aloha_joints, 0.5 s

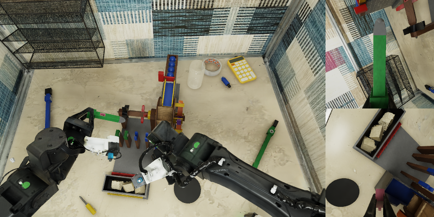R joints 49 84 68 -53 -9 -68, 196 -40 144, 10 36 -93, 87 42 26, 11. L joints -35 57 45 -6 -21 105, 324 153 272, 93 -22 -31, -20 42 -89, 20. Camera 19 -46 827, 49 -2 -87, -5 -100 -1
[-0.618, 1.002, 0.786, -0.105, -0.369, 1.825, 0.22, 0.860, 1.458, 1.180, -0.931, -0.155, -1.180, 0.12]

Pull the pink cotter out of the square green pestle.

[-0.620, 1.007, 0.784, -0.105, -0.369, 1.825, 0.00, 1.050, 1.578, 1.125, -0.972, 0.035, -1.420, 0.00]
